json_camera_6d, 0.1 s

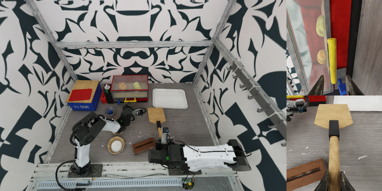R 112 271 746, -8 -17 98, 100 1 8, 19. L -112 73 963, 2 -60 80, -3 80 60, 36. Camera 884, 0 -63 -78
{"right": {"position": [0.112, 0.271, 0.746], "rotation": [0.020, -0.986, -0.165, 0.997, 0.007, 0.081], "gripper": 0.019}, "left": {"position": [-0.112, 0.073, 0.963], "rotation": [0.999, 0.036, -0.004, -0.026, 0.801, 0.598], "gripper": 0.036}}

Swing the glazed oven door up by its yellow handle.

{"right": {"position": [0.118, 0.253, 0.744], "rotation": [-0.008, -0.953, -0.302, 1.000, -0.016, 0.025], "gripper": 0.000}, "left": {"position": [-0.118, 0.071, 0.964], "rotation": [1.000, -0.016, 0.017, 0.002, 0.780, 0.626], "gripper": 0.036}}
